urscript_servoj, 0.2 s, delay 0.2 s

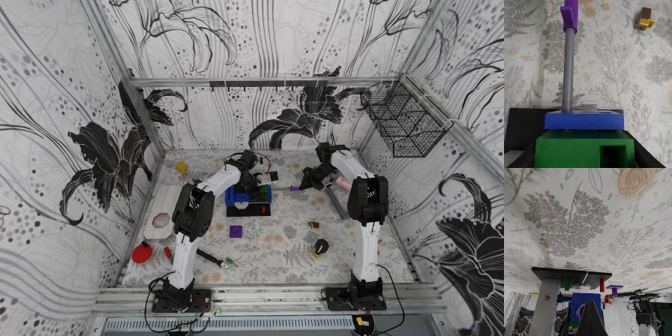R joints 6 130 112 -74 -33 85, 419 -170 95, -9 54 -83, -98 -18 -1, 0. L joints -28 124 100 -47 33 55, 395 2 97, 2 -59 -80, -100 -3 0, 66. Camera -129 58 895, 64 0 -77, -1 -100 -1
servoj([0.1019, 2.2710, 1.9509, -1.2998, -0.5846, 1.4851]) # right
rq_move(255) # right
servoj([-0.4806, 2.1602, 1.7498, -0.8248, 0.5759, 0.9526]) # left
rq_move(78) # left

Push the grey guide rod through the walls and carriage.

servoj([0.1566, 2.2749, 1.9536, -1.2643, -0.6061, 1.5590]) # right
servoj([-0.4804, 2.1602, 1.7516, -0.8283, 0.5745, 0.9526]) # left
rq_move(188) # left
